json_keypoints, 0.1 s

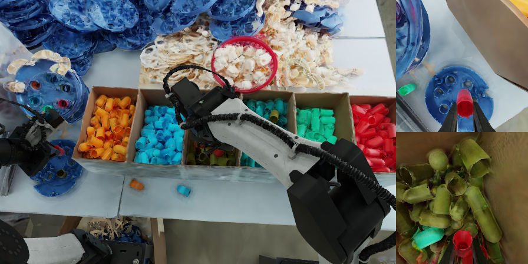R 309 1 105, 21 -11 -97, -24 -97 6, 19. L 236 412 125, 33 -16 -93, -60 -79 -8, 18. Camera 60 1 777, 36 7 -93, 9 -99 -4
{"right": {"points": [284.0, 13.5, 221.4, 313.5, 19.5, 103.6, 304.1, -18.5, 105.8]}, "left": {"points": [196.4, 431.9, 236.7, 224.7, 397.0, 123.7, 247.8, 427.6, 126.6]}}

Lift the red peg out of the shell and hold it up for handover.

{"right": {"points": [279.1, 4.5, 280.2, 309.7, 11.1, 163.1, 301.2, -23.2, 164.2]}, "left": {"points": [208.3, 409.6, 288.2, 257.4, 377.9, 181.9, 279.0, 404.2, 189.8]}}
